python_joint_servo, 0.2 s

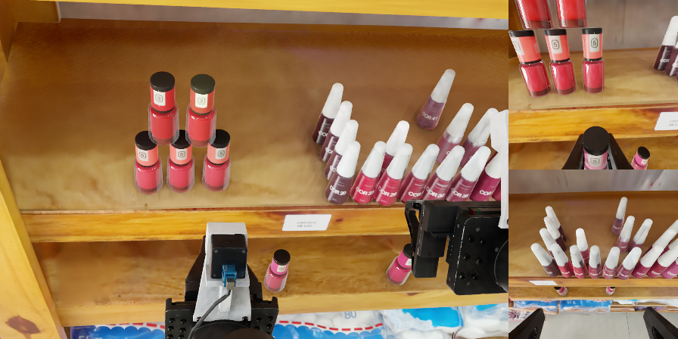R joints -18 51 65 -48 -16 -10, 276 -270 307, 84 2 -54, 1 -100 -1, 94. L joints -63 95 43 44 -62 -7, 309 -54 199, 100 -2 -6, -2 -100 -2, 21. Camera 0 -7 704, 63 -15 -77, -10 -99 11
right.servo_j([-0.309, 0.892, 1.131, -0.831, -0.278, -0.173])
right.gripper.move(0.094)
left.servo_j([-1.107, 1.663, 0.744, 0.769, -1.085, -0.124])
left.gripper.move(0.021)

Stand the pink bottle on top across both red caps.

right.gripper.move(0.095)
left.servo_j([-1.138, 1.532, 0.944, 0.398, -1.136, -0.155])
left.gripper.move(0.015)
